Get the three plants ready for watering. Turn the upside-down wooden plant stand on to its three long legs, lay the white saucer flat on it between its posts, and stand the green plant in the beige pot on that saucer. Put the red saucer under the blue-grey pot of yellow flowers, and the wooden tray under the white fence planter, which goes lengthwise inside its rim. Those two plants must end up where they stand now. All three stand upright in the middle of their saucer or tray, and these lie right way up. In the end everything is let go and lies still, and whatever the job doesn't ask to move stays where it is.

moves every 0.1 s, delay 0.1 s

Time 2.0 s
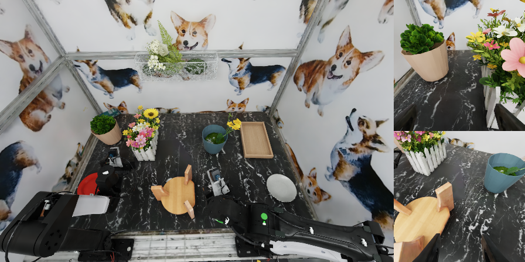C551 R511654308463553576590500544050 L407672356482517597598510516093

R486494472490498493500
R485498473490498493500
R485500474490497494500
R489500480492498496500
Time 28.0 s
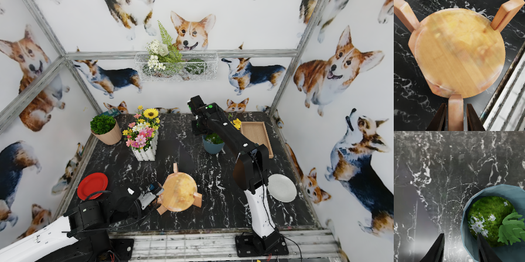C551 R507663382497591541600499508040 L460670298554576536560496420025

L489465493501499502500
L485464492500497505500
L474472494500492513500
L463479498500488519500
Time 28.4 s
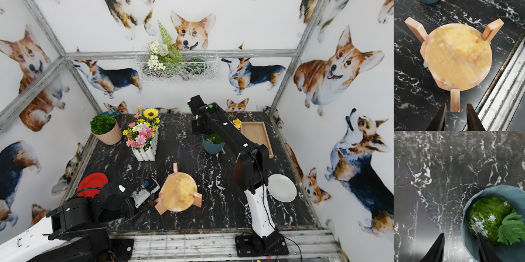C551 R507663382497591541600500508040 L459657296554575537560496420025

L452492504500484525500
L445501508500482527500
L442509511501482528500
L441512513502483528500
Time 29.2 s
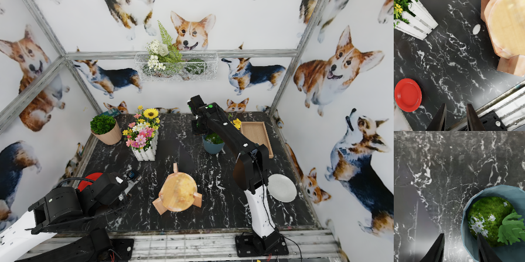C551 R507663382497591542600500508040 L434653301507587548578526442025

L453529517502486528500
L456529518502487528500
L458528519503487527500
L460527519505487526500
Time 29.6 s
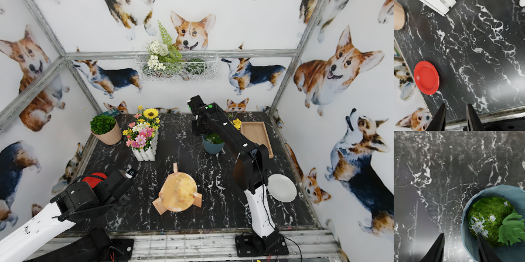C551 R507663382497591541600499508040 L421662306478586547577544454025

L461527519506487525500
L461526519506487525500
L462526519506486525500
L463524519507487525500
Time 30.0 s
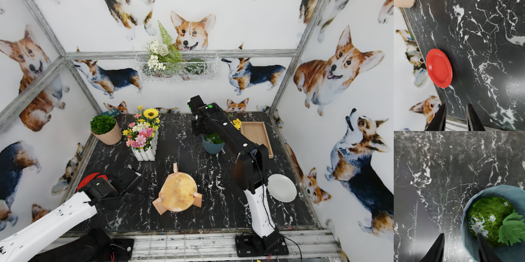C551 R507663382497591541600499508040 L410672310452577541569562464025

L473515514507491518500
L475513512508492517500
L477511511508492516500
L475515509505491517500
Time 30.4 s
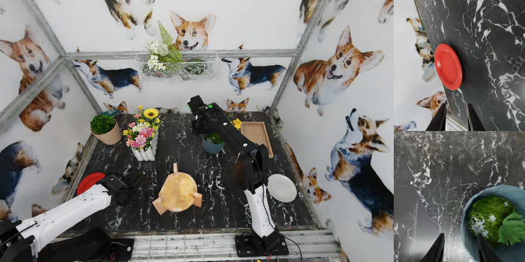C551 R507663382497591541600499508040 L403679315436567538561574473025

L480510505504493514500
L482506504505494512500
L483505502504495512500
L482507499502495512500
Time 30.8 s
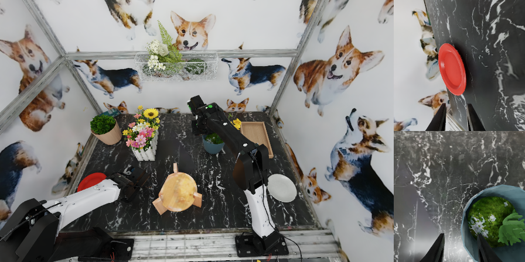C551 R507663382497591541600499508040 L399683318427559535556580479025

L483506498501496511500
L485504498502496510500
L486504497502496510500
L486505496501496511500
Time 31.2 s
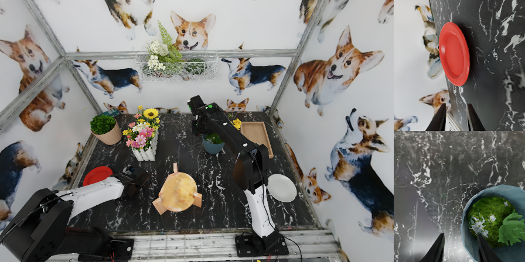C551 R507663382497591541600499508040 L397686319423555532552584483025

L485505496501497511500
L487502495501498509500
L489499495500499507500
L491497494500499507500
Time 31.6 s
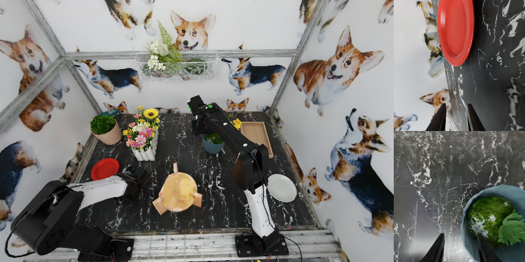C551 R507663382497591541600499508040 L395688320420551531549586485025

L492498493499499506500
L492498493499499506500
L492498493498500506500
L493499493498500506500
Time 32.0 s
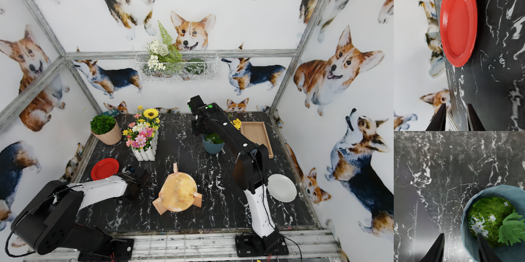C551 R507663382497591541600499508040 L395687320419550531548587487025

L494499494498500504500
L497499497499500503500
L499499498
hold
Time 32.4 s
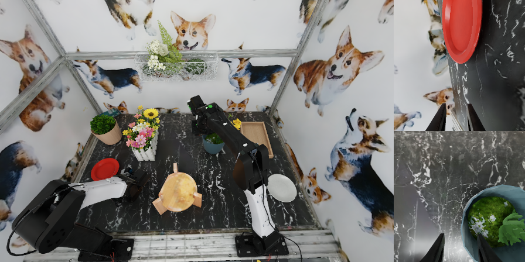C551 R507663382497591541600499508040 L393687319417546530544589486025

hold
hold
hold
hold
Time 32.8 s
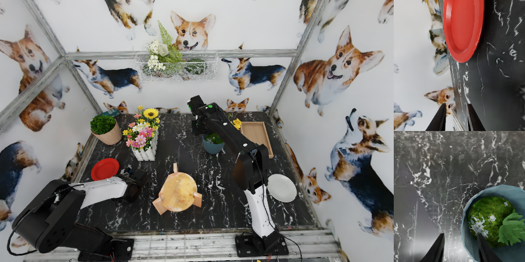C551 R507663382497591541600499508040 L393687318416546530544589486025

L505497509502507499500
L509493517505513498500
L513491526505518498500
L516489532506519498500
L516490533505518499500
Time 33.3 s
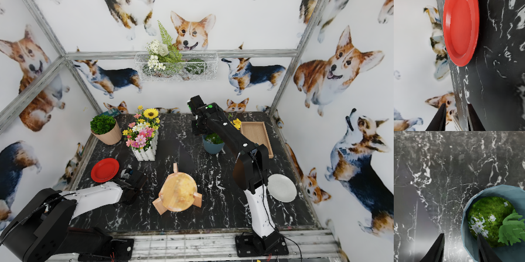C551 R507663382497591541600499508040 L393687319419546536543589483025

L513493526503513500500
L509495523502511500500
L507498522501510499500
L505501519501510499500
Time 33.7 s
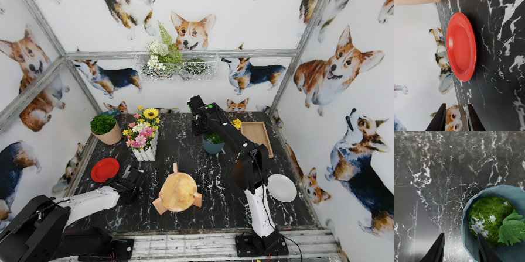C551 R507663382497591541600499508040 L396686326425544548538590477025

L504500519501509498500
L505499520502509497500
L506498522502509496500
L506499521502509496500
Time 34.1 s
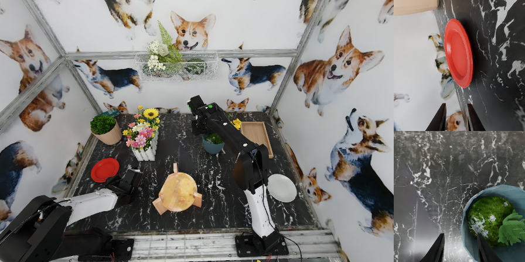C551 R507663382497591541600499508040 L395687328427545551534589472025

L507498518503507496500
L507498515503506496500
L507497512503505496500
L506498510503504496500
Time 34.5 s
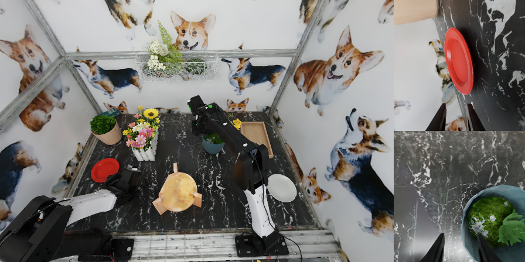C551 R507663382497591541600499508040 L395687331429545554533589469025

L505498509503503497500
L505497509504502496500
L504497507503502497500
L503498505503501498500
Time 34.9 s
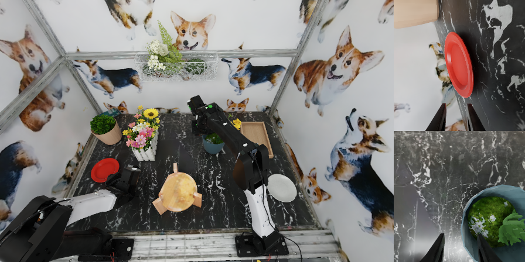C551 R507663382497591541600499508040 L396687332431546556534589469025

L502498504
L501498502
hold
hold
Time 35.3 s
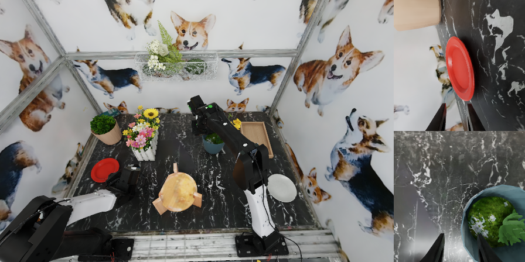C551 R507663382497591541600499508040 L396687333432546557535589471025

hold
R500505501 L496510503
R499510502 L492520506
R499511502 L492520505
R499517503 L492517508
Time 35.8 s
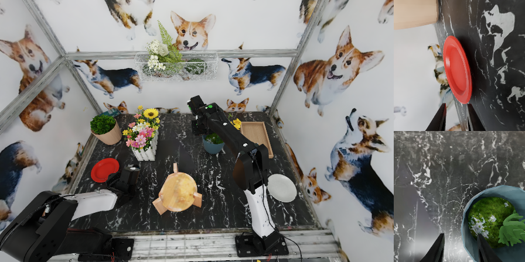C551 R506664382497591541600499508040 L395691333431546556535589470025

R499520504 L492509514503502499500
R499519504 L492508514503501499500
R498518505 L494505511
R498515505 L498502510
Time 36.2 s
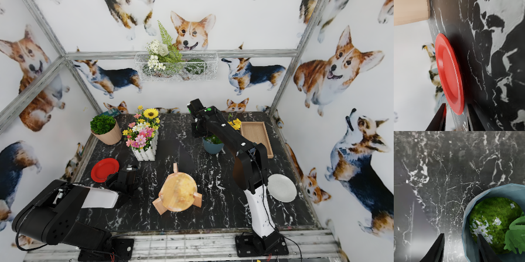C551 R506669382498591541600499508040 L391695336431546555535589471025

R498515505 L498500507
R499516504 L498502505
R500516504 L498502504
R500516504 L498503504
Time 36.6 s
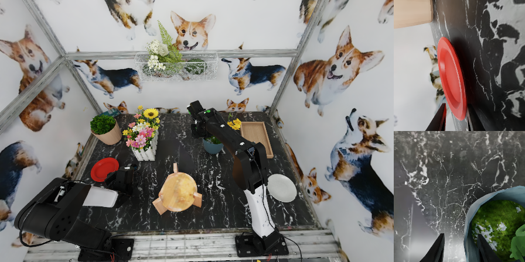C551 R506671383497591541600500508040 L390694338431545557535589472025

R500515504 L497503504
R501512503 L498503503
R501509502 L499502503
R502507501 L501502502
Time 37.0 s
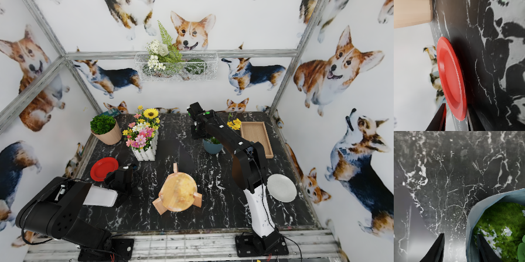C551 R505674384497591541600500508040 L389695338431545557535589472025

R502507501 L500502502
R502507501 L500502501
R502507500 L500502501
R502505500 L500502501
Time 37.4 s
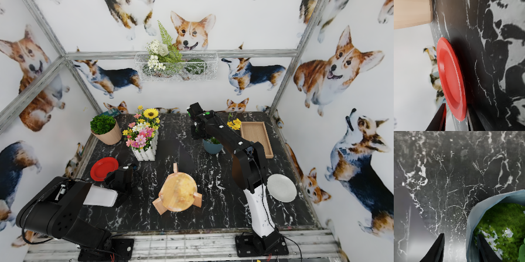C551 R505675384497591542600500508040 L389695338432545557535589472025

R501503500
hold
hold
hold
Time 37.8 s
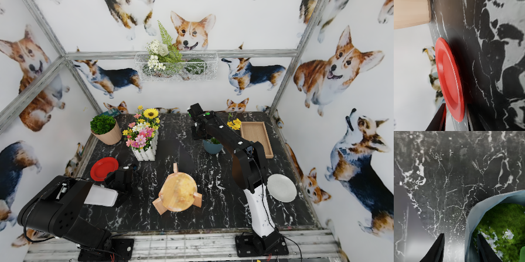C551 R506676384497591541600499508040 L389695338432545557535589471025

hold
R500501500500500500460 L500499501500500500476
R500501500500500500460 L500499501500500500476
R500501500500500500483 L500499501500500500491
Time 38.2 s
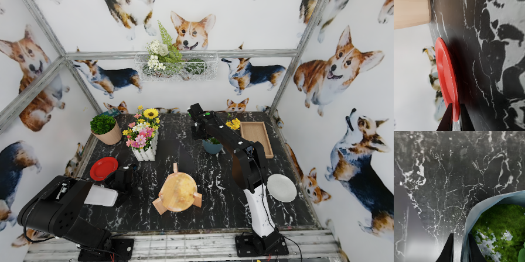C551 R506676384497591541600499508017 L389695338432545557535589471009

R500500499500500500492 L501499501500500500495
R500500500500500500492 L500500500500500500495
R500500500500500500492 L500500500500500500495
R500500499
R500500500
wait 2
R500493499 L500485499
R499485499 L501470499
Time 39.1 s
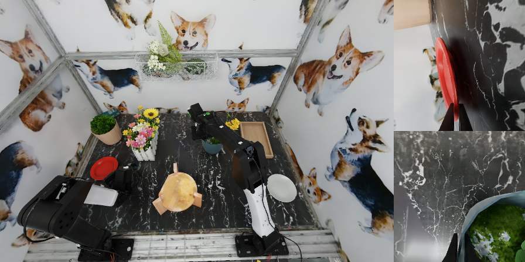C551 R506676384497591541600499509008 L389695339432546557535589471006

R501480500 L508459496501502501495
R504476501 L515457493502503501495
R506474502 L520465485499503503495
R507478501 L514479485497501503495
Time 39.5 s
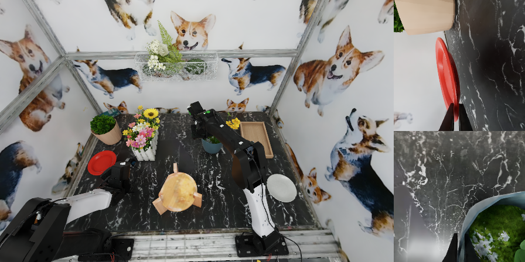C551 R506673384497591541600500509008 L393682339434543562535590475006

R511479502 L514479483498499503495
R514478502 L517476483499499503495
R516474503 L522468482502500503495
R514474504503499499493 L515472485503499502495
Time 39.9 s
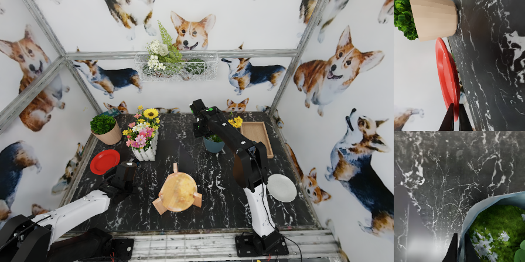C551 R509671384497592539600500508008 L401675336437543564533590472006

R514473504503499499493 L514474483502498503495
R514472503503499499493 L516474482501498504495
R517470503504499500493 L523469482503499504495
R514472503504499500493 L515474485503498503495
